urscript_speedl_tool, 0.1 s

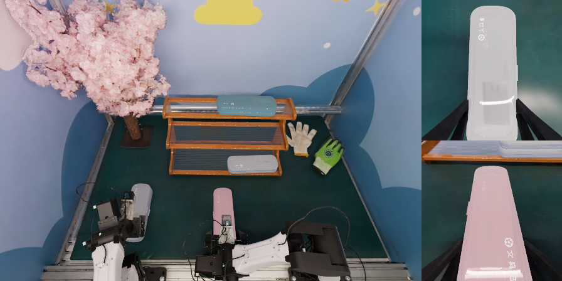R 65 860 262, 1 62 79, 100 0 0, 92. L -271 836 291, -2 86 50, 100 3 -1, 71. Camera 877, 1 78 63, 100 -2 0

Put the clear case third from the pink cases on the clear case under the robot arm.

speedl(in_tool([0.000, 0.000, 0.000, 0.00, 0.00, 0.00]), a=5) # right
rq_move(1) # right
speedl(in_tool([0.000, 0.000, 0.000, 0.03, -0.01, 0.01]), a=5) # left
rq_move(173) # left
